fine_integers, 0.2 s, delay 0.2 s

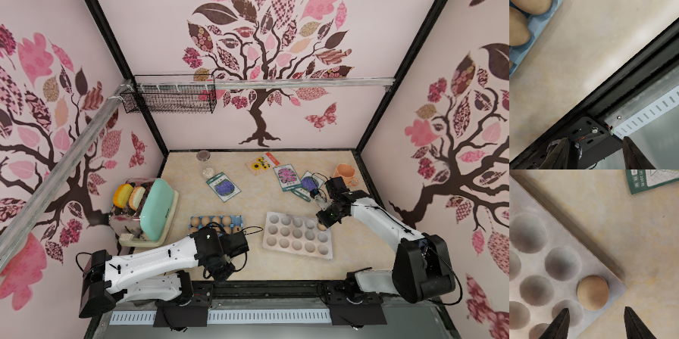R 261 -246 94, 23 7 -97, 57 -82 8, 49. L 54 165 120, -1 1 -100, -70 -71 0, 50. Camera -131 43 888, 64 0 -77, -1 -100 -1
26054,-24627,9409,29681,9446,3806,4929,5363,16522,12031,-29004,11914,192,5018

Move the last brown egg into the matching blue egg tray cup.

25531,-24870,8678,29863,9481,3611,4924,5376,16505,12037,-28996,11906,169,4935
